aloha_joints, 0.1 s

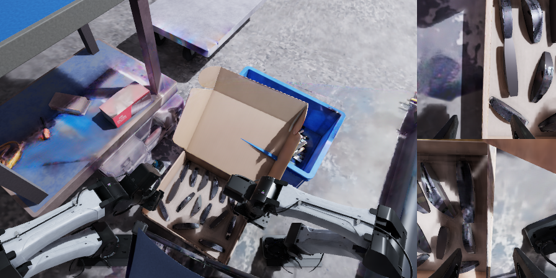R joints 60 68 46 -67 0 89, 84 -159 83, 0 1 -100, -48 -88 -1, 60. L joints -47 57 35 -47 -6 -17, 161 166 78, 33 -19 -92, -48 -88 1, 60. Camera -92 -16 884, 51 -1 -86, 0 -100 1
[-0.823, 0.996, 0.614, -0.814, -0.110, -0.300, 0.64, 1.053, 1.188, 0.800, -1.171, -0.002, 1.559, 0.64]

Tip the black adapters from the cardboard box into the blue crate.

[-0.823, 1.023, 0.569, -0.722, -0.112, -0.291, 0.63, 1.023, 1.208, 0.755, -1.073, 0.000, 1.527, 0.63]
